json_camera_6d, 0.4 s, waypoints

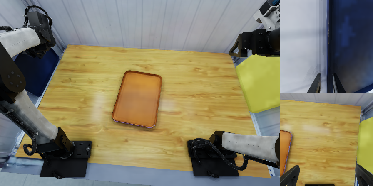R 354 -136 424, -2 0 100, 100 -1 2, 94. L -550 -200 597, -92 11 37, 38 45 81, 20. Camera 615, 0 -45 -89
{"right": {"position": [0.354, -0.136, 0.424], "rotation": [-0.010, -1.000, 0.000, 1.000, -0.010, 0.017], "gripper": 0.094}, "left": {"position": [-0.550, -0.200, 0.597], "rotation": [0.082, -0.887, 0.454, 0.377, 0.450, 0.810], "gripper": 0.020}}

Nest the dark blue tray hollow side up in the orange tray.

{"right": {"position": [0.354, -0.136, 0.424], "rotation": [-0.011, -1.000, -0.001, 1.000, -0.011, 0.017], "gripper": 0.094}, "left": {"position": [-0.550, -0.200, 0.599], "rotation": [0.082, -0.885, 0.458, 0.379, 0.453, 0.807], "gripper": 0.021}}
